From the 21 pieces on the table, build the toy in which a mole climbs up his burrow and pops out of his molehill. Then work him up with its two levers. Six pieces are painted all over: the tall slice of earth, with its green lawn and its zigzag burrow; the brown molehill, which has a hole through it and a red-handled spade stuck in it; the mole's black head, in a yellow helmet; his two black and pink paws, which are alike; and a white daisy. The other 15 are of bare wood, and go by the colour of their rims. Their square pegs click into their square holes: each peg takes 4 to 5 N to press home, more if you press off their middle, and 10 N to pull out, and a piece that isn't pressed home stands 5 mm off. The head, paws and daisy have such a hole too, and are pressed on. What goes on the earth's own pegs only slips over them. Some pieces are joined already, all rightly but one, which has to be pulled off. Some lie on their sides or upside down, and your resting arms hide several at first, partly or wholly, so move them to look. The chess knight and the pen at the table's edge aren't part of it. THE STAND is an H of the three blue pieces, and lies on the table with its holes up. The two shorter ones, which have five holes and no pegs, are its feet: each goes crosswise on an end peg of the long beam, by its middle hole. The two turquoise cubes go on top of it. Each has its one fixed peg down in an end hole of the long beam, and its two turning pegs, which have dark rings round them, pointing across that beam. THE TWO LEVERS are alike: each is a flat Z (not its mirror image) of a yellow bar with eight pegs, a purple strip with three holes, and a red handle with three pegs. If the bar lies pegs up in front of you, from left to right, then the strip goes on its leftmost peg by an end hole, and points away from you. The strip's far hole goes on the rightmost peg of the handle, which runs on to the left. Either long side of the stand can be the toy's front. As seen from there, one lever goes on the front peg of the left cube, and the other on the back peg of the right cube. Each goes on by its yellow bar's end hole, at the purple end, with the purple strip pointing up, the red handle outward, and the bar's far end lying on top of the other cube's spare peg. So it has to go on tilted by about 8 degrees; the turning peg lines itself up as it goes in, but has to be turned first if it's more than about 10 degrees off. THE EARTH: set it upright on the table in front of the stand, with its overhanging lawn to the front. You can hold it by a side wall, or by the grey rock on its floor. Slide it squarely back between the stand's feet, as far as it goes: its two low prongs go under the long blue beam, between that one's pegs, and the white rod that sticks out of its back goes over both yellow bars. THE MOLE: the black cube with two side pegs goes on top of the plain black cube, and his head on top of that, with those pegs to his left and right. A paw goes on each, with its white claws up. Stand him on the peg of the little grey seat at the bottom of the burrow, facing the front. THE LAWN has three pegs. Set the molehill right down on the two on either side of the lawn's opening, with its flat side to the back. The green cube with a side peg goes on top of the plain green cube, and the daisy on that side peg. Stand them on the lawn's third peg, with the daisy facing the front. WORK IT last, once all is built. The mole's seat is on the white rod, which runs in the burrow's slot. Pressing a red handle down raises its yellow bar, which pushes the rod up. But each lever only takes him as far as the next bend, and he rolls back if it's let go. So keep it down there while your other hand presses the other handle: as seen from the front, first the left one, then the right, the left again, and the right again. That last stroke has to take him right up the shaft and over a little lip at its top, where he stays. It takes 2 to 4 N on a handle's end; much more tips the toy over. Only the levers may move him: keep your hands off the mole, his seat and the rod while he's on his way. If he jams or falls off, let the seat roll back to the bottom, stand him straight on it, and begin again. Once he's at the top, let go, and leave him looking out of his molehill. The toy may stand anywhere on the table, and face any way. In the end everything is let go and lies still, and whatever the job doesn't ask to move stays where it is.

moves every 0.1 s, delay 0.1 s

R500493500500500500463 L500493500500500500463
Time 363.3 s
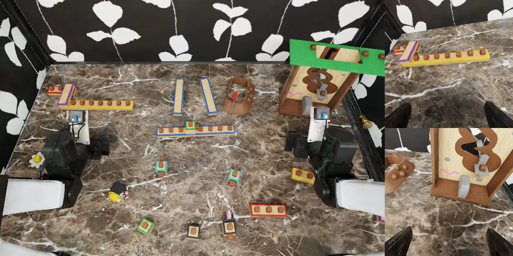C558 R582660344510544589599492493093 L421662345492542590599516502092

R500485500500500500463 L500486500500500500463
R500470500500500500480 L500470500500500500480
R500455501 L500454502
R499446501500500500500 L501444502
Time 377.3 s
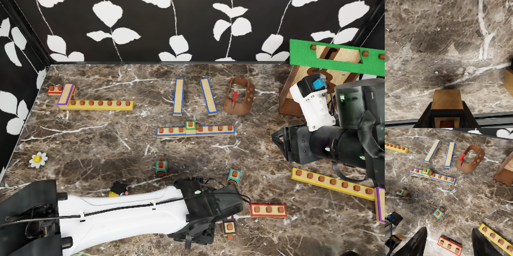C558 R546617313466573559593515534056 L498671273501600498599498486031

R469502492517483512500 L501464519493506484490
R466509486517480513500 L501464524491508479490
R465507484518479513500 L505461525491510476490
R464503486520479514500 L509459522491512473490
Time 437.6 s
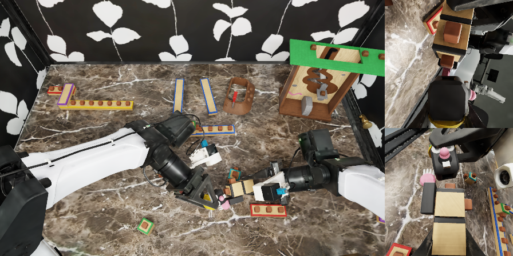C558 R530656298413550504480458589031 L509649284567555451548417472039

R501502500 L498501498
R501502501 L498501498
R502502501 L498501499
R502502501
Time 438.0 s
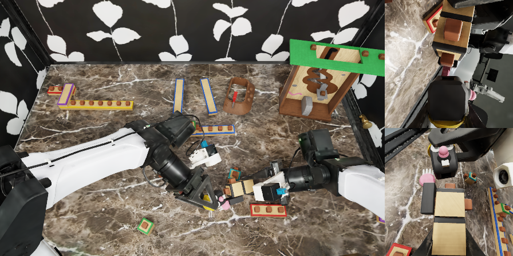C558 R530656298413550504480458589031 L509649283567555450548417472039

R501502501
R501502501
R501502501
R502502501 L503501501499500500490
R502502501 L506501502499501499490
R501502501 L506500502
R501502501 L508500503
R501502500 L510500503
R501502501 L510500503
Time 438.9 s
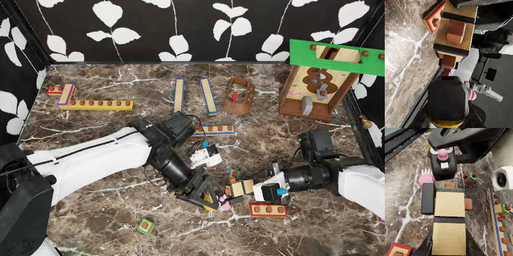C558 R530656298413550504480458589031 L509650284567554449548416474039

R501502501 L512500503
R501502501 L512500503
R501502501 L512500503
R502502501 L510500502
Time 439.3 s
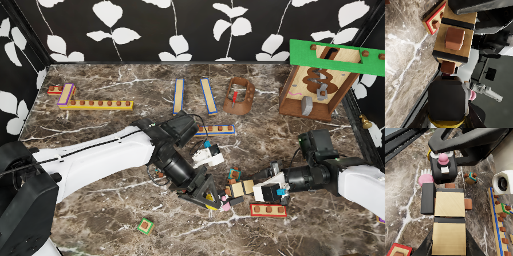C558 R530656298413550504480458589031 L510650284566554449548416474039

R502501502 L509499502
R501501502 L508499502
R501501502 L508499502
R501501502 L508499502
R501501502 L507499502
R501501502 L507499502
R501501502 L507499502
R501501502 L507499502
R501501502 L507499502
R501501502 L507499501
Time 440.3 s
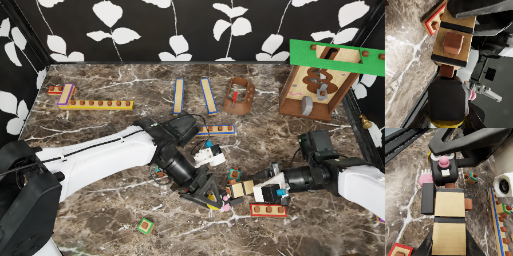C558 R530657298414550504480459589031 L511650284566554448548416474039

R501500502 L505499501
L504499501
L503499501
R500499502 L503499501
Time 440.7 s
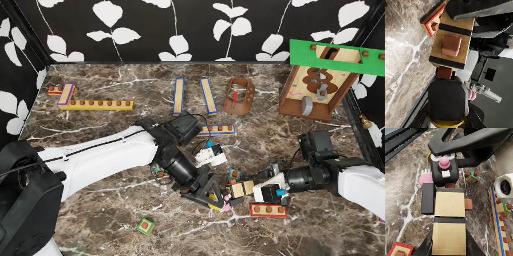C558 R531657298414551504480459589031 L512650284566554448549416475039

R500499502 L503499501
L503499501
R500499502 L503499501
R500499502 L503499501
L503499501
L503499501
L502499501
L502499501
L502499500
L502499500
L502499501
L502499501
L502499500
L502499500
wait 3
R498496497499499503490 L498508507499499499490
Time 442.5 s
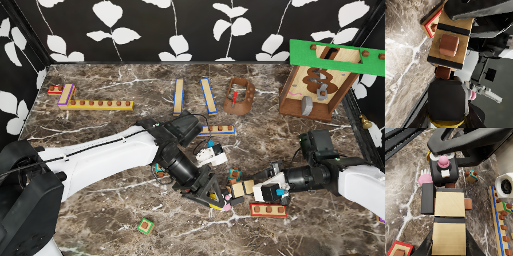C558 R531657298414552504480459589031 L512650285567554449549416474039

R496493495499498504490 L495515512498497500490
R495492494499498505490 L493517514498497500490
R495491494499497506490 L492516512504498502490
R494490494499497507490 L491515510511499505490
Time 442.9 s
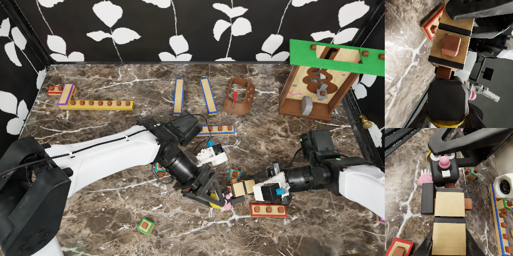C558 R532658299415553505480459589031 L513651285568551447546415476039

R495494491498497505490 L494509512507498502490
R495497488496497504490 L495503514503497499490
R496500487495498503490 L497499514500497496490
R496501486495498502490 L498498514499496495490
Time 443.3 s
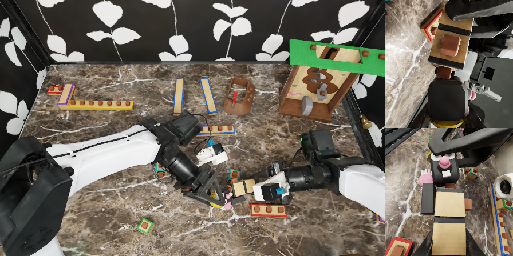C558 R532658299415553506480459589031 L513652286568552448546415475039

R496501486495498502490 L499499513506498497490
R496501486495497502490 L499500514514499500490
R496499487496497503490 L497503513509498501490
R495497488496497504490 L495505514504497501490
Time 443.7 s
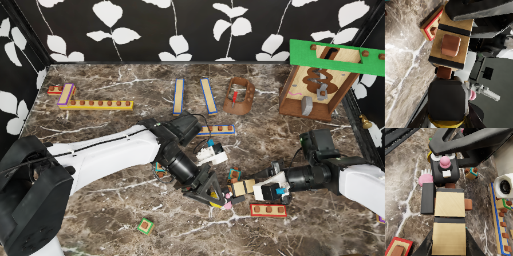C558 R532658299416553506480459589031 L513652286568551448545414475039

R494495488496497505490 L494505512500496501490
R494495490497497505490 L495504510501497501490
R495496492498498504490 L496503506503498501490
R495496492498498504490 L496503506503498501490
R495496492498498504490 L495503508503498501490
R495496492498498504490 L495503508503498501490
R495496492498498504490 L495503508503498501490
R495496492498498504490 L495503508503498501490
R495496492498498504490 L495503508503498501490
R495496492498498504490 L495503508503498501490
R496496492498498504490 L496503506503498501490
R496496492498498504490 L496503506502498501490
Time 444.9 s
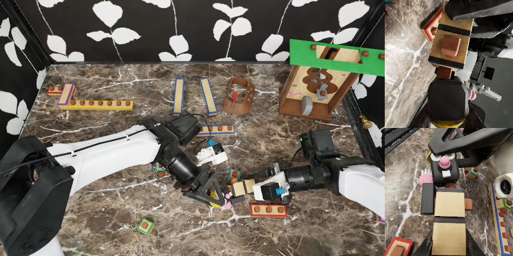C558 R532658299416553506480459589031 L513652286568552448545415474039

R496496493498498504490 L497503506503498501490
R496496493498498504490 L497503506503498501490
R496496493498498504490 L497503506503498501490
R496496493498498504490 L497503506503498501490
R496496493498498504490 L497503506503498501490
R497496493498498504490 L497503506502498501490
R497496494498498503490 L498503506502498501490
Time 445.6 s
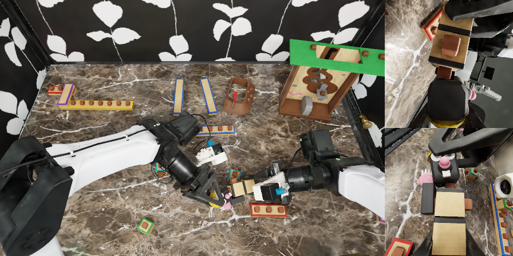C558 R531658299415553505480459589031 L513652286568552448545415474039

R498497494499498502490 L499503506
R498497494499498502490 L499503506
R498497494499498502490 L499503506
R498497494498498502490 L499503506
R498498494498498502490 L499503506
R498498494498498502490 L499503506
R498498494498498502490 L499503506
R498498494498498502490 L499503506
R498498494498498502490 L499504506
R498498494498498502490 L499504506
R496494494498498504490 L496511510500498502490
R494490493499497506490 L493519515499498504490
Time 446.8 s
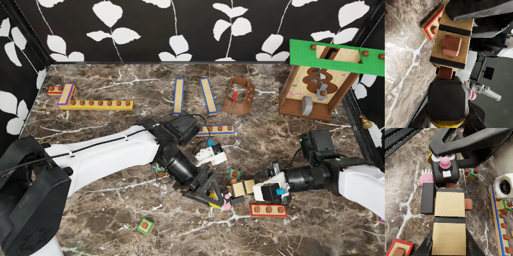C558 R531657299415552505480459589031 L512651286568551448545414474039

R495490493499497506490 L493520515504498506490
R496492495499498504490 L495520512509499508490
R499499492497498502490 L498512515506498505490
R500503490496499500490 L501506517503497501490
